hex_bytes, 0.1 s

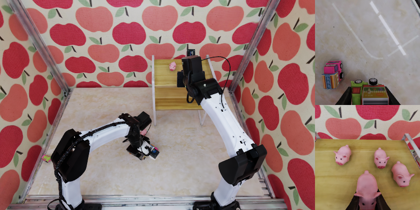R 132 516 590, 3 49 87, 100 -3 -2, 22. L -70 820 347, 25 95 -19, -57 -1 -82, 47. Camera 890, 0 78 63, 100 0 0

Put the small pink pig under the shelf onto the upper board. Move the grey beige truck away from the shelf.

8048027FA800800800CEC87E84F83B7BF7FF8C98C4
